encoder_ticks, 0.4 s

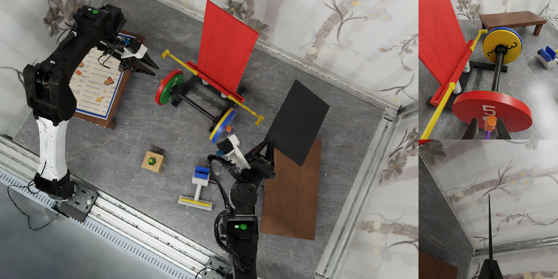R joints 28 73 37 30 29 -67, 387 -190 256, 99 -2 -12, 10 -33 94, 3. L joints 7 140 123 -88 71 105, 452 208 156, 1 -94 -34, -100 -2 2, 20. Camera 203 -118 1022, 16 9 -98, 46 -89 -1
2369,2875,2471,2391,2375,1284,3,2126,3645,3447,1048,2852,3245,20

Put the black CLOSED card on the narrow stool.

2444,2972,2406,2577,2670,1182,0,2126,3645,3447,1048,2852,3245,20
